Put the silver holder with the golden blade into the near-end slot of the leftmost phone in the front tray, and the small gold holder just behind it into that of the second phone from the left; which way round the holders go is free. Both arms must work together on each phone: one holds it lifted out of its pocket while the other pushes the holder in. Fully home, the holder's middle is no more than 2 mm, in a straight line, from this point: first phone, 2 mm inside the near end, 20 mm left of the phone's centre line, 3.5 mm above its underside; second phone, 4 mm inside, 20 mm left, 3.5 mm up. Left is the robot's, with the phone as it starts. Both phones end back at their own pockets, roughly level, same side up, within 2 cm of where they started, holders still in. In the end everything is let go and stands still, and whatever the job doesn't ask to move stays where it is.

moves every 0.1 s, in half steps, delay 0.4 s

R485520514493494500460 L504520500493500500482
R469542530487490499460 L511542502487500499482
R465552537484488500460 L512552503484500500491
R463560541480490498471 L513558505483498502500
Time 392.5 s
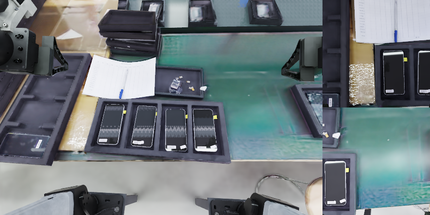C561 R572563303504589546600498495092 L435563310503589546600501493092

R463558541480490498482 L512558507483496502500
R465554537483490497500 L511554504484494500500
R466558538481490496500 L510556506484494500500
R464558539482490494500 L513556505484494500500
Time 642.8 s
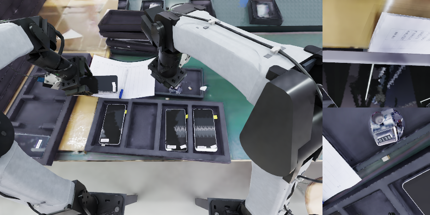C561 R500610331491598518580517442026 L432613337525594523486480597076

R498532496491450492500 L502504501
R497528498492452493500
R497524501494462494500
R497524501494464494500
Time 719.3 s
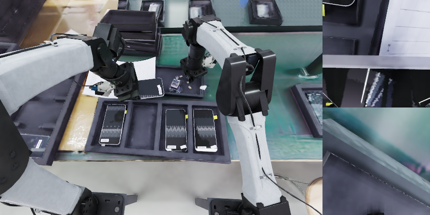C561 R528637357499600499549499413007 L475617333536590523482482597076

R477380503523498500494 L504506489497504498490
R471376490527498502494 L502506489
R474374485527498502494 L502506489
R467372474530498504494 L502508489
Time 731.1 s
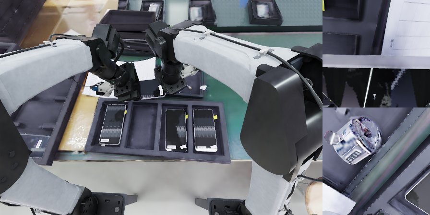C561 R503618332497598520553518417007 L476617333540589522484483597076

R497496505
R498496503501516505494
R497496501500532507494
R498496496499546509494
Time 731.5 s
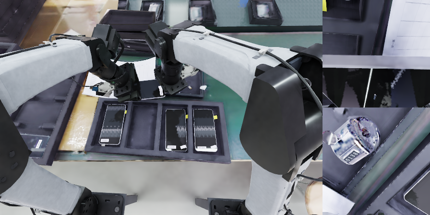C561 R503618332497598519553517417007 L476617332540589521485484597076

R496496495498556511494
R496496495497560512494
R494494494499562513494
R492496493498544511494
R490496490498528508494
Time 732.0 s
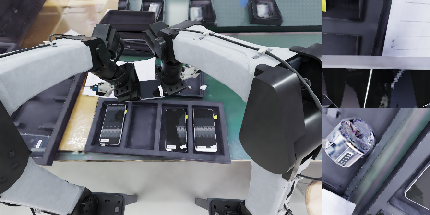C561 R503618331498598518539517410007 L476617332540589521485484597076

R489496487496514507494
R487496483494508506494
R486496480493504508494
R483496481492502509494
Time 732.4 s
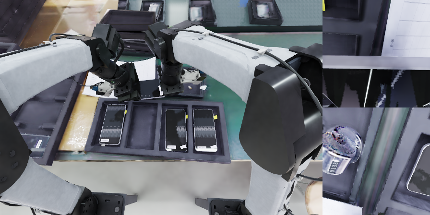C561 R504618331498599517518517403007 L476616333540589521485483597076

R483496478492502509494
R482496476490502510494
R479496476491500511494
R476496477491500511494
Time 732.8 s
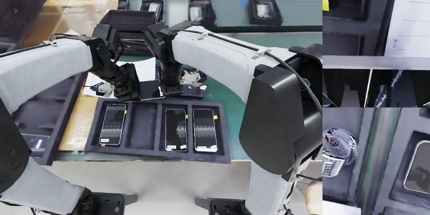C561 R504618330498599515515515402007 L476617332540589520485485598076

R475496479491500511494 L498500503
R474496478490500513494 L498500503
R472496477492498514494 L498498503
R468496475489498515494 L498500503
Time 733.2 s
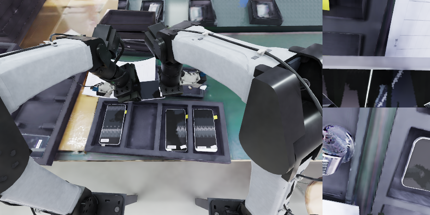C561 R503618329496599514515514402007 L476617332541589520486485598076

R500500500500500500494 L498500503
R500500500 L498500503
L498500503
R499500495 L496500502
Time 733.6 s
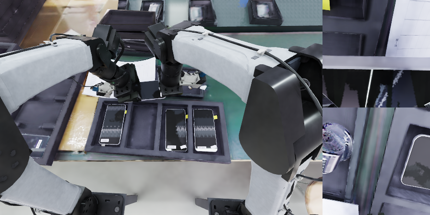C561 R502618329495599513514514402007 L476617331541589519486485598076

R494500494498500503494 L496500502
R490498494497500505494 L496500502
R486496492496498507494 L496500502
R482496492497498510494 L496500502
R479494492496498511494
R475494490495498513494
R474494489496496514494
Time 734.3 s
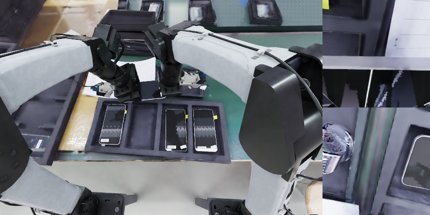C561 R503618329496599513514514402007 L476617332541589520486485598076

R470494487495496516494
R468494484493496517494
R467494481492496518494
R464494479491496520494
R460494477490494522494
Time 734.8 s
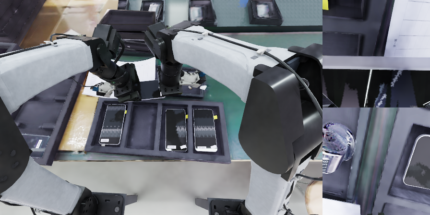C561 R502618330495599514514515402007 L476617332540589520485484598076

R458492476490494522494
R455492474489494524494
R452492472489492524494
R451492469488492525494
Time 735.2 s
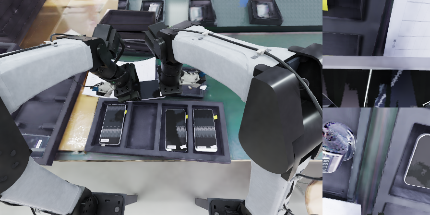C561 R502618330495599514514514402007 L476617332540589521485484598076

R500500500500500500494
hold
hold
R497500498
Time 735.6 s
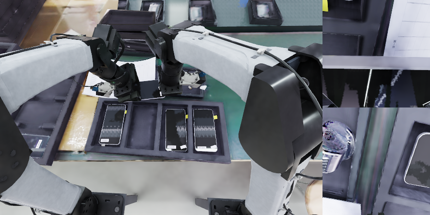C561 R502619330494599513514514402007 L476617332539590520485484598076

R492500498498498503494
R489500496
R486498496498498508494
R482498494497498510494
R481498493497498510494
R476498493497496512494
R474496492496496514494
R470496492495496516494
R469496489494496515494
R467496485493496517494
R462496485493494519494
R462496482492494521494
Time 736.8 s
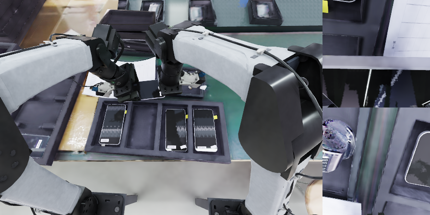C561 R502619330493599513514514402007 L475617332539590521485484598076

R458494480491494520494
R457494478490494522494 L504498498
R456494477489492524494 L505498499
R452494475489492524494 L505498499
